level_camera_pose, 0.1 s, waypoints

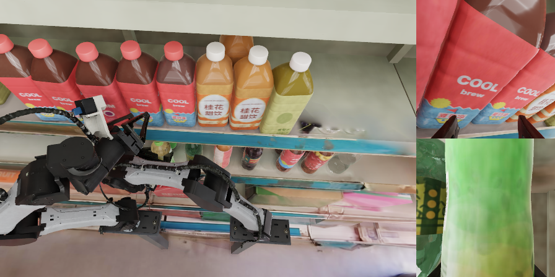R -150 763 371, 33 51 79, -94 6 34, 63. L -162 479 322, 42 13 90, 79 -54 -30, 55. Camera 1236, 1 87 49, 100 -1 0
R463691343533551579406506534063 L460620331542513590579446470055

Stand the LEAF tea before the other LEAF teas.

R460691344530550581406501535022 L460620330543513589579447470056
